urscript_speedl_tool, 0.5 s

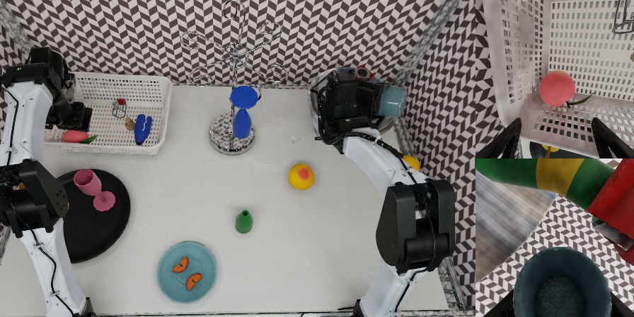R 383 628 524, 83 23 50, -9 -84 53, 78. L -427 729 500, -20 96 19, 98 20 5, 83. Camera 851, 3 87 49, 100 -3 0

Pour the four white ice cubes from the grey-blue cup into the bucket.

speedl(in_tool([-0.028, 0.000, 0.000, 0.01, 0.01, 0.65]), a=5) # right
rq_move(156) # right
speedl(in_tool([0.000, 0.000, 0.000, 0.00, 0.00, 0.00]), a=5) # left
rq_move(30) # left
